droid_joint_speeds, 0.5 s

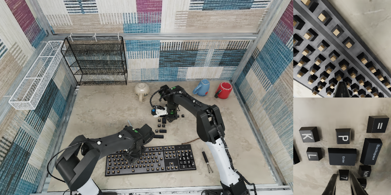R joints 28 141 123 -72 1 -58, 420 -84 17, -2 -1 -100, 100 -6 -2, 22. L joints -45 94 54 -51 0 -93, 182 120 29, -3 2 -100, 74 -68 -3, 0. Camera -117 55 899, 63 0 -78, -2 -100 -2

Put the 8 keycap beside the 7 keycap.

[0.01, -0.05, 0.17, -0.24, -0.01, 0.00, 0.77, 0.00, 0.00, 0.00, -0.01, 0.00, 0.00, 1.00]
